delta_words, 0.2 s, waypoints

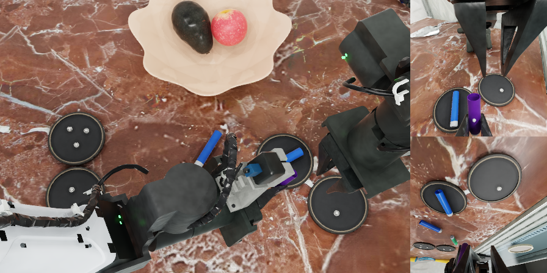R 155 610 170, -31 94 -16, 43 -1 -90, 24. L 88 631 168, 84 39 37, 40 0 -92, 13. Camera 718, -1 94 35, 100 1 0

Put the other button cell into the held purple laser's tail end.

R right 29 down 53 near 19 tipaway 8 ccw 4 tipright 16 open 1 L right 0 close 6
